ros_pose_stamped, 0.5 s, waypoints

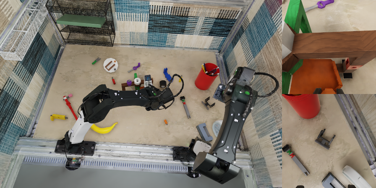R 219 -396 264, 47 -22 -85, -42 -91 0, 46. L 316 -49 97, 75 18 -64, 24 -97 0, 16. Camera -184 -28 946, 49 1 -87, 6 -100 2
right_pose: {position: {x: 0.2194, y: -0.3960, z: 0.2639}, orientation: {x: 0.939, y: -0.209, z: 0.266, w: 0.060}}
right_gripper: {position: 0.0457}
left_pose: {position: {x: 0.3161, y: -0.0493, z: 0.0967}, orientation: {x: -0.899, y: -0.108, z: -0.422, w: 0.050}}
left_gripper: {position: 0.0156}

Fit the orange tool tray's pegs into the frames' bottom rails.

right_pose: {position: {x: 0.2191, y: -0.3959, z: 0.2639}, orientation: {x: 0.939, y: -0.208, z: 0.265, w: 0.059}}
right_gripper: {position: 0.0456}
left_pose: {position: {x: 0.3164, y: -0.0493, z: 0.0839}, orientation: {x: -0.899, y: -0.108, z: -0.421, w: 0.058}}
left_gripper: {position: 0.0000}
